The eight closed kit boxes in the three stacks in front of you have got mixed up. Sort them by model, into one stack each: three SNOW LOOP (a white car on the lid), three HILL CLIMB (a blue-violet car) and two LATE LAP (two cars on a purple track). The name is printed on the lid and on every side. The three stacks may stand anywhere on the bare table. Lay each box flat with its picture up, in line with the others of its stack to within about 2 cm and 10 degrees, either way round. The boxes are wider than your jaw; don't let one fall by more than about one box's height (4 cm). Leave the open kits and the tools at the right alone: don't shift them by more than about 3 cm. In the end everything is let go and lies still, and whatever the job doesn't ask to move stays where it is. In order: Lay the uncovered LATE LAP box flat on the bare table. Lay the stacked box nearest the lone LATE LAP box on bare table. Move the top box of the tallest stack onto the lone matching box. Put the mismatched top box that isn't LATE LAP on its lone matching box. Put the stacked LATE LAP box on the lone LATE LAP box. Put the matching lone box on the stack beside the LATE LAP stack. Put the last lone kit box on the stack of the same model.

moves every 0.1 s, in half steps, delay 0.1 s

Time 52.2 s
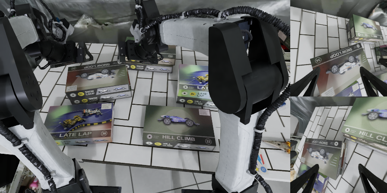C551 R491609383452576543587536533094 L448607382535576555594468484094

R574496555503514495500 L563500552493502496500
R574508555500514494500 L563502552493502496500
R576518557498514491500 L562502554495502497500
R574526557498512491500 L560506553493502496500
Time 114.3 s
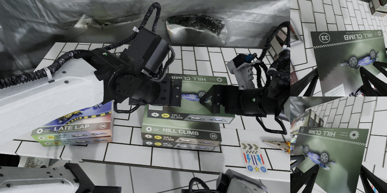C551 R551604326460574554591536519094 L516602330542579544590467472094

R445504458496488515500 L530482458500518475500
R448506463496488515500 L533484461502518476500
R452504469496488515500 L536482466503518474500
R455504474498488516500 L541480472503518474500
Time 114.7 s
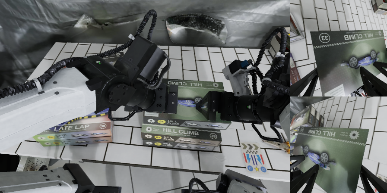C551 R549606323459574553591536519094 L514605327541580543591468473094

R457504476498488516500 L544480476505518474500
R458504478500488515500 L544480481505518472500
R460502481502488515500 L546478483507518473500
R461494483505488514500 L547472488508518471500
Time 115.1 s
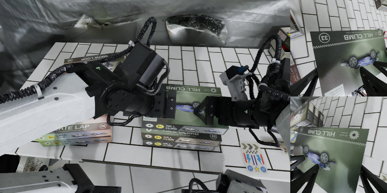C551 R548610321458576550591538518094 L513608325540582541591468474094

R464486488505488514500 L548466490508518471500
R465480491507488512500 L550460491508518469500
R465480491507488512500 L550460491508518469500
R465480491507488512500 L550460491508518469500
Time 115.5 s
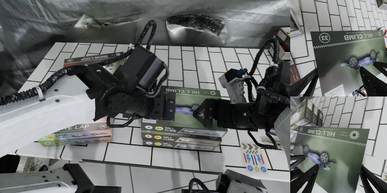C551 R548611321458576550591538517094 L513609325540582541591468474094

R463480490507488512500 L550460491508518469500
R463480490507488512500 L548460490508518469500
R463480492507488514500 L548460490508518469500
R463482492507488514500 L548460490508518471500
R463482492507488514500 L548460490508518471500
R463482492507488514500 L548460490508518471500
R463490490507488514500 L548468490508518471500
R463498490507490514500 L550478491508520471500
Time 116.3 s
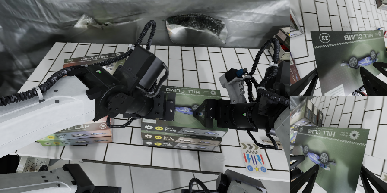C551 R548611321459576550591538517094 L513609325541582541591468474094

R464504488507490514500 L550484491508520471500
R465504491507490514500 L550484491508520471500
R467498493507490512500 L550478491508520471500
R467496493507490512500 L550478491508520471500
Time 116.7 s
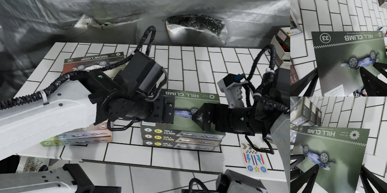C551 R548615320458576550591539516094 L513612325540582541591468474094

R467496493507490512500 L550478491506520470500
R467492493505490512500 L550476491506520470500
R467494491505488512500 L550474491506520470500
R467496491503488513500 L550474491505520472500
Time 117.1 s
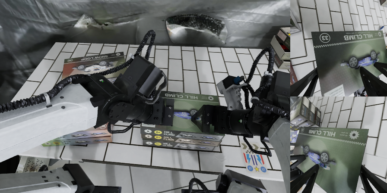C551 R548616320459576551591539516094 L513614324540582541591468474094

R467496491503488513500 L550472491505520472500
R466496489503488513500 L550472491505520472500
R466494489505488512500 L550472491505520472500
R466494489503488513500 L550472491505520472500
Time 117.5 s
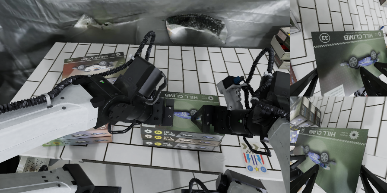C551 R548616320459575551591538516094 L513614324541582541591468474094

R466494489503488513500 L548470490505520472500
R466494489503488513500 L548470490505520472500
R466492489503488513500 L548470490505520472500
R466492489503488513500 L548470490505520472500
R481492495503494505500 L531480492503514482500
R496492499503498497500 L512490493503508490500
R513486499504502493500 L491486495502508494500
R527478499505504489500 L472484497500506500500
R532448496505504489500 L466456495501508498500
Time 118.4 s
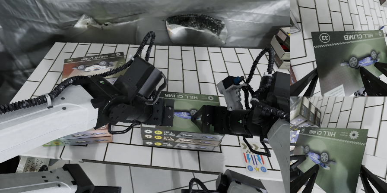C551 R549616320460575552591537516094 L512614325541581542591468474094

R530418496505504491500 L463430490500510500500
R518400494502500494500 L473414485498512501500
R507404489 L479416478495512503500
R500418484 L475438470492512506500
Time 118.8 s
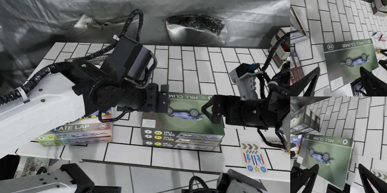C551 R554602322465575556594532514094 L510599328543578545590466472094

R501426480495498503500 L469454469490510508500
R501436480 L467468468488508507500
R501440480 L469472469488508507500
R494460482497496503500 L477488471488510505500
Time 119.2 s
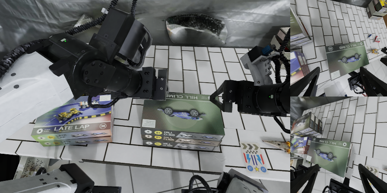C551 R557593321466576556594532513094 L507590328543578545590466472094

R490474483 L482502473490510506500
R488486484 L488514474490510506500
R489486489 L492514475491508504500
R492484492 L494512478493508504500
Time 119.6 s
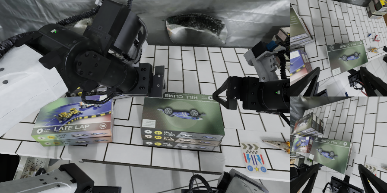C551 R557591320465576554593533514094 L506589327543579544590467472094

R492484492 L493510480493508502500
R493484494 L493510480493508502500
R493484494 L493510480493508502500
R493484494 L493510480493508502500
R493484494 L493510480493508502500
R493484494 L493510480493506502500
R493486494 L493510480493506504500
